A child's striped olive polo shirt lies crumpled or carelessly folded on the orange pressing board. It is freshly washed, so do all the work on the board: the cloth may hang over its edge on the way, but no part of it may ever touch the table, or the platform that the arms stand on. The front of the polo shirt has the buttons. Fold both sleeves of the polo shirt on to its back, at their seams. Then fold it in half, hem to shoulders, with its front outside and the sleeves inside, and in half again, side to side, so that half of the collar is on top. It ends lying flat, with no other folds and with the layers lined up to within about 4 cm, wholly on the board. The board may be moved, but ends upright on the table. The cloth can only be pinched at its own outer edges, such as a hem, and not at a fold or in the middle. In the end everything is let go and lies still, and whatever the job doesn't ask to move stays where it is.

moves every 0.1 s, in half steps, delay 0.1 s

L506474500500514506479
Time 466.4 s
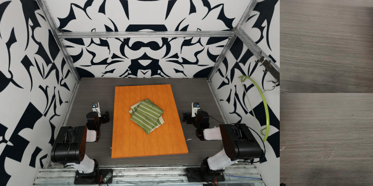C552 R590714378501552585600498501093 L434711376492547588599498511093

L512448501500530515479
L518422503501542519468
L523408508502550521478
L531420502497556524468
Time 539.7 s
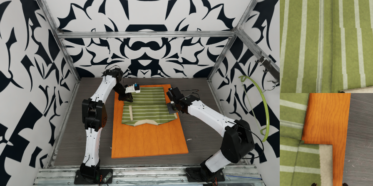C552 R557692373510586550596479518028 L489691385556583493499492400025

R497496503
R497496503
R497496503
R497496503
R497496503
R497496503
R498496501
R499498502
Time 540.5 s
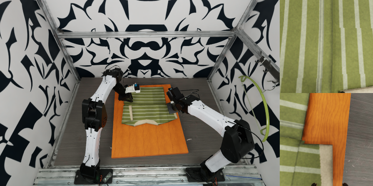C552 R556692373509586550596479518028 L489691385556583493499492400025

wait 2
R503510505
R506518510
R507524512
R507528510502500499500
R507530506
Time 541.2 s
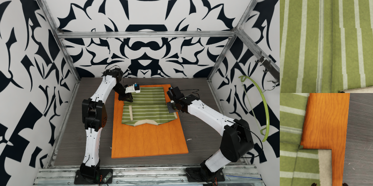C552 R557693376509585551597480516028 L489691385556583493499492400025

R506530502
R506530502
R506530500
R507526498
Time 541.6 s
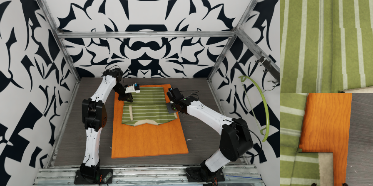C552 R557695376509585552597480516028 L489691385556583493499492400025

R507522498499498498490
R507518498499498498490
R507518498499498498477
R507518496497498497481
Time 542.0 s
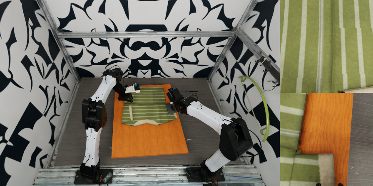C552 R557696376509585553597480516006 L489691385556583493499492400025

R506518493497498497495
R506518493
R506516493
R505514495
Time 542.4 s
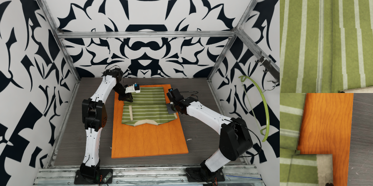C552 R557697376509585552597480516000 L489691385556583493499492400025

R503508497
hold
hold
hold
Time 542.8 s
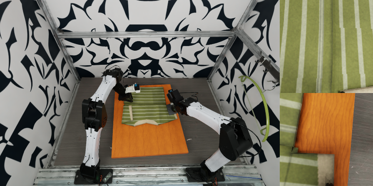C552 R557698376509585551596479517000 L489691385556583493499492400025

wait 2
R501486496
R502472492
R502472492500500500526
R502472494500500500526
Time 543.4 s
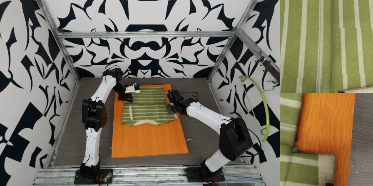C552 R558698375510586551596479517007 L489691385556583493499492400025

R501474496502500501518
R499476496
R499476496
R499476496
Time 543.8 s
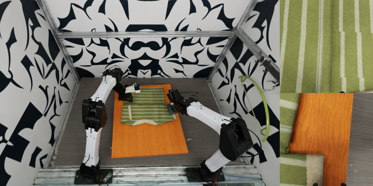C552 R558698375510586550596478517025 L489691385556583493499492400025

R499478498
R499480502
R499486504
R499494504
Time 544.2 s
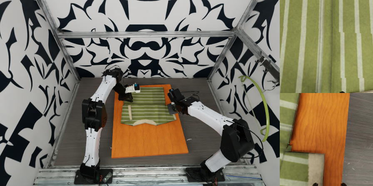C552 R558695375510585551596479517025 L489691385556583493499492400025

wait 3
R499508502
R499514502
R499520504
R499520502
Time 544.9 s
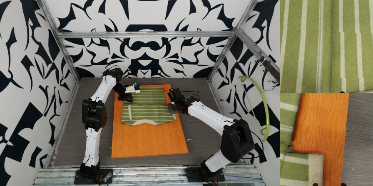C552 R558695375509585552596479517025 L489691385556583493499492400025

R500528500
R501534498
R503534497
R502530499496500499492
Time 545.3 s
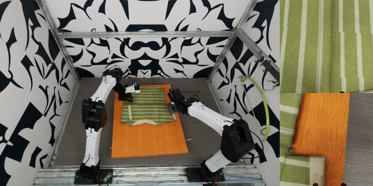C552 R558696375509585553596479517025 L489691385556583493499492400025

R502530499496500499492
R501528498496500499478
R501528496497500497482
R502530494497500497495
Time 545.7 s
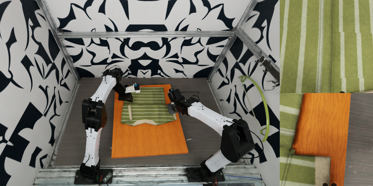C552 R558696376508584553596480517000 L489691385556583493499492400025

R504530495
R505526495
R502516501
R500508500
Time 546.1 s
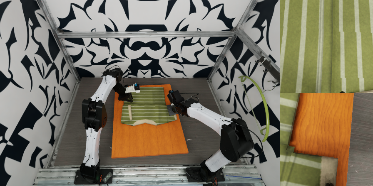C552 R558699375509585552596479517000 L489691385556583493499492400025

R501506498
R503506497
R505506497
R505506497
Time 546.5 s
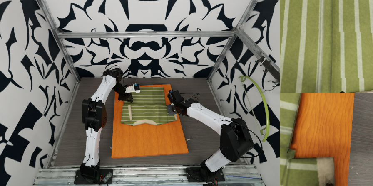C552 R558699376509584553596480517000 L489691385556583493499492400025

R504506495
R504506495
R504506495
R504506495
R504506495
R504506495
R504506495
R504506495
R504488495
R504470495
R503452490
R499436489
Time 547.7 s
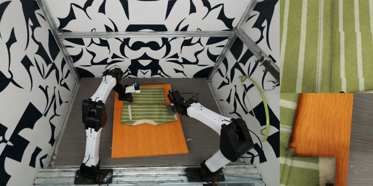C552 R559699374511586550596478517000 L489691385556583493499492400025

R494438498
R490442507509500507500
R489448511512500508500
R485448517514500510500
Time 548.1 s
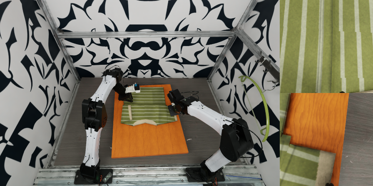C552 R560698371514588545595476519000 L489691385556583493499492400025

R482446520516500511500
R481446522518500511500
R484452519516500511500
R489466511512500508500
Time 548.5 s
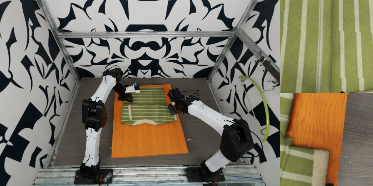C552 R559693373512587548596477518000 L489691385556583493499492400025

R491480510509500507500
R494492507
R496498505
R497500503
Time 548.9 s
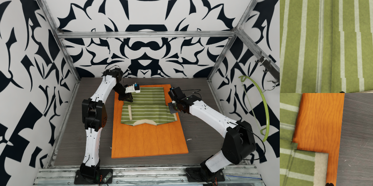C552 R558691374510585551596478517000 L489691385556583493499492400025

hold
hold
hold
hold
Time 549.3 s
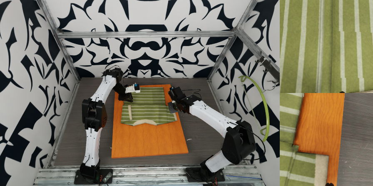C552 R558691374509585552596479517000 L489691385556583493499492400025

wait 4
R501502498498500499526
R502502499498500499526
R502502499498500499518
hold
hold
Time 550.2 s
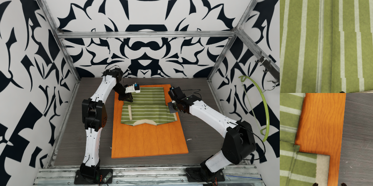C552 R558691374509585551596479517025 L489691385556583493499492400025

hold
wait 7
R499514498
R499524498
R501532496
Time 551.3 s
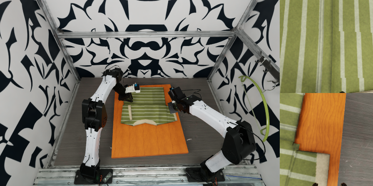C552 R558691374509585551596479517025 L489691385556583493499492400025

R502536494
R501528498
R498524501
R497522503
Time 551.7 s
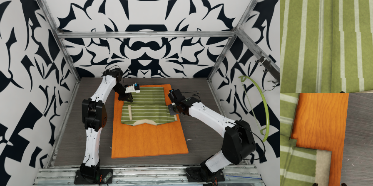C552 R559695373510586550596479518025 L489691385556583493499492400025

R498526501502500499500
R498524501
R498522501501500498492
R499520502501500498492
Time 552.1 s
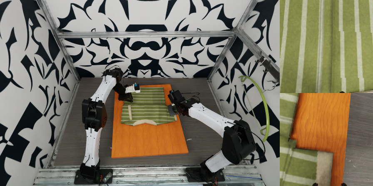C552 R558696373509585551596479517023 L489691385556583493499492400025

R500520500501500498491
R501522498499500498495
R501520498
R501518498
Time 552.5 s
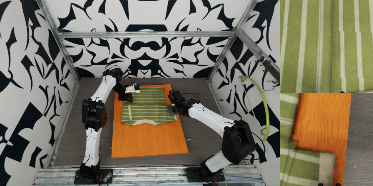C552 R558697373509585551596479517014 L489691385556583493499492400025

R501518498
R501516498
R500512500
R500506500
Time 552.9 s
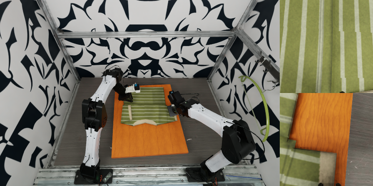C552 R558698373509585551596479517014 L489691385556583493499492400025

R498506499
R499506498
R499506498
R499506498498500499486
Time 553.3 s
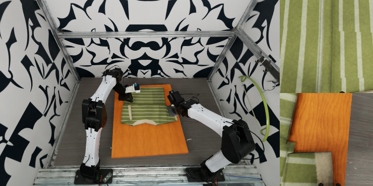C552 R558698373510585552596478517014 L489691385556583493499492400025

R499506498498500499486
R499506498498500501489
R499506498498500501489
R499506498498500501489
R499504498
R499504498
R501504498
R501504498
R501504498
R501504498
R501504498
R501504498
R501504498
R501504498
hold
R501504498
R501504498
R502484499
R505466497
R501448498494502498490
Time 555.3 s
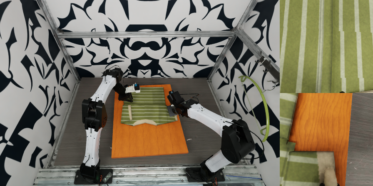C552 R558698373510585551596478517012 L489691385556583493499492400025

R497432497490502499490
R496418501490504497490
R496412499492506498490
R491416495492508498490
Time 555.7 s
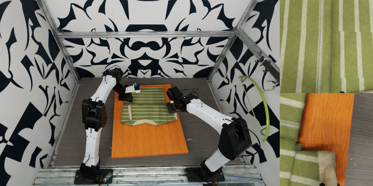C552 R556691374510589545596480518012 L489691385556583493499492400025

R484422489492510498490
R478428488493510496490
R477430485493512496490
R475434487496514499490
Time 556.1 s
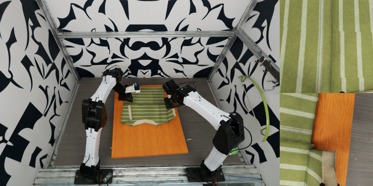C552 R550684374511591539597482515012 L489691385556583493499492400025

R472440488498516499490
R468446487500518500490
R466450488502518501490
R463460490504518501490
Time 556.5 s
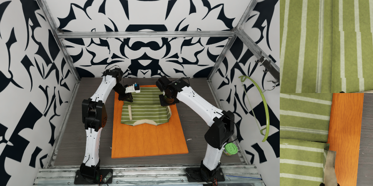C552 R542680374512593535598484510012 L489691385556583493499492400025

R465466490506518502490
R467476493508518500490
R470480496511518499490
R484476500513514499490
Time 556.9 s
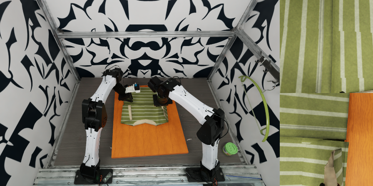C552 R534682372513594531599485504012 L489691385556583493499492400025

R491474504515512498490
R496472507517512499490
R495474511518510497490
R493476510517508499490
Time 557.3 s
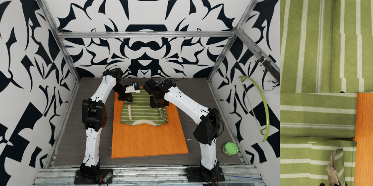C552 R531684371515594531599485498012 L489691385556583493499492400025

R492474512517506499490
R496468513517504499490
R500466515517504499490
R502464515515502498490
